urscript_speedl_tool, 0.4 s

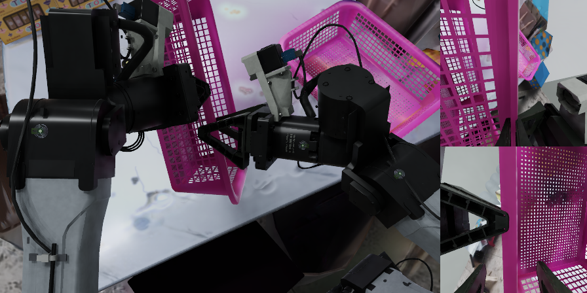R -7 481 269, -92 26 28, 38 68 63, 56. L -25 441 304, 59 58 56, 78 -59 -20, 7. Camera 818, 0 89 45, 100 0 0

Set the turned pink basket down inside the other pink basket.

speedl(in_tool([-0.004, 0.006, 0.004, -0.01, -0.01, 0.02]), a=5) # right
rq_move(255) # right
speedl(in_tool([0.000, -0.001, 0.000, 0.00, 0.00, 0.00]), a=5) # left
rq_move(255) # left
